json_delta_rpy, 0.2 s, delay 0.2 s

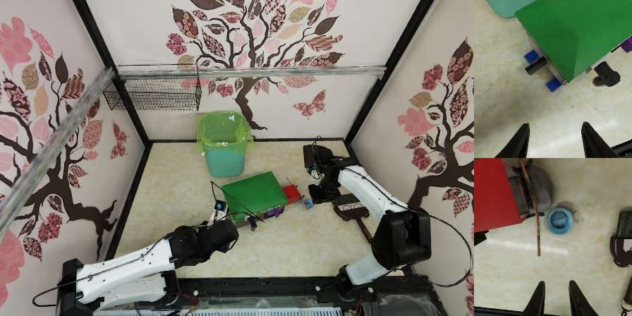R 290 -256 126, 7 1 -100, 16 -99 0, 26. L 164 122 165, 60 -21 -77, -32 -95 1, 54. Camera -124 62 889, 64 0 -76, -2 -100 -1

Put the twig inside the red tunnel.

{"done": true}
